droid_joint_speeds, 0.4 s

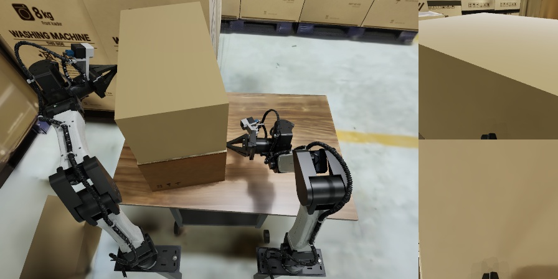R joints 5 106 44 51 -82 77, 341 -34 170, 5 100 -3, 4 -3 -100, 0. L joints 31 102 95 -1 73 6, 467 319 398, 74 -67 -4, -67 -74 2, 0. Camera -117 5 891, 55 3 -83, 3 -100 -2

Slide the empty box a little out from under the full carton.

[0.04, 0.01, 0.00, 0.05, 0.04, 0.04, 1.00, -0.05, -0.02, -0.04, 0.03, -0.05, -0.02, 1.00]
